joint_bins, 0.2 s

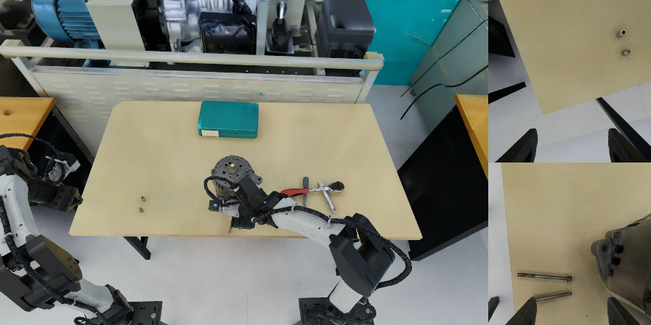R joints 44 97 62 -24 -3 -43, 290 -15 79, 33 40 -85, 94 -11 32, 60. L joints 36 92 89 -76 16 54, 290 460 195, 31 -12 -94, -35 -94 0, 60. Camera -99 -23 948, 56 -2 -83, -2 -100 1

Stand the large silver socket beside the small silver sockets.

116 131 145 97 133 96 164 128 128 128 128 128 128 163
